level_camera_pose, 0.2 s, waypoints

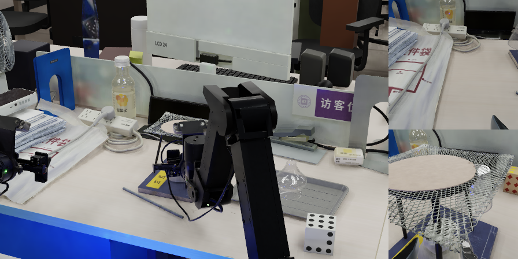R -17 607 1279, -17 13 98, 99 2 17, 35. L -354 578 1206, 31 21 93, 95 0 -32, 88. Camera 699, 0 39 92, 100 0 0
R496652570483513598599502517035 L411644552531521593595500468088

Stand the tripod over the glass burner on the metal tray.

R495653572482514597598502518034
